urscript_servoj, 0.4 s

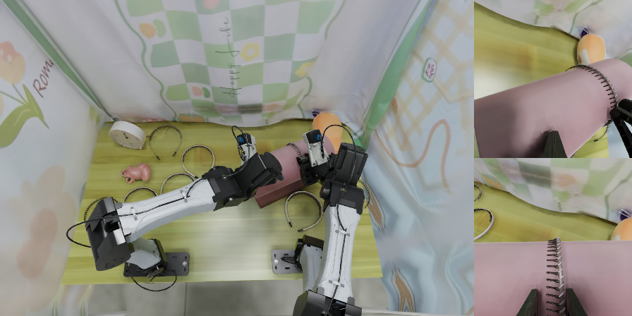R joints -19 49 43 -39 -33 -26, 264 -225 209, 74 32 -60, 38 -93 -3, 27. L joints -64 87 71 -32 -23 -67, 238 -109 214, 63 -38 -68, 2 -87 49, 0. Camera -111 -38 954, 46 1 -89, -2 -100 -2
servoj([-0.3330, 0.8502, 0.7508, -0.6880, -0.5684, -0.4623]) # right
rq_move(182) # right
servoj([-1.1177, 1.5127, 1.2410, -0.5668, -0.4091, -1.1644]) # left
rq_move(255) # left

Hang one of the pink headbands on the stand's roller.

servoj([-0.3981, 0.8198, 0.8475, -0.8414, -0.6230, -0.5280]) # right
servoj([-1.0237, 1.5576, 1.4571, -0.8323, -0.3561, -0.9634]) # left
rq_move(144) # left
